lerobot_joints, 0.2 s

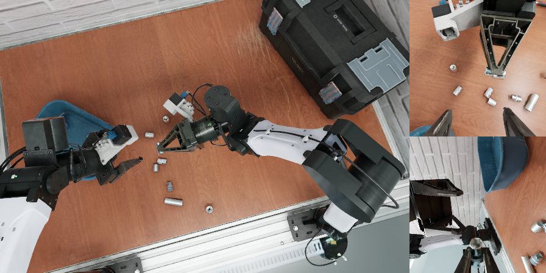R joints 34 113 53 37 -61 70, 281 67 132, -13 97 -18, 1 -18 -98, 15. L joints -11 83 58 -42 40 55, 292 140 152, 17 -69 -70, -97 -25 1, 54. Camera 153 -1 768, 20 -6 -98, -25 -97 0
{"right_j1.pos": 34.3, "right_j2.pos": 112.6, "right_j3.pos": 52.9, "right_j4.pos": 37.0, "right_j5.pos": -61.1, "right_j6.pos": 70.0, "right_grip.pos": 17, "left_j1.pos": -10.6, "left_j2.pos": 83.3, "left_j3.pos": 57.9, "left_j4.pos": -41.7, "left_j5.pos": 40.2, "left_j6.pos": 55.0, "left_grip.pos": 62}

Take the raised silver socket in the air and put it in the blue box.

{"right_j1.pos": 34.3, "right_j2.pos": 112.6, "right_j3.pos": 52.9, "right_j4.pos": 37.0, "right_j5.pos": -61.0, "right_j6.pos": 70.0, "right_grip.pos": 0, "left_j1.pos": -16.1, "left_j2.pos": 84.0, "left_j3.pos": 52.3, "left_j4.pos": -27.8, "left_j5.pos": 46.7, "left_j6.pos": 50.3, "left_grip.pos": 63}
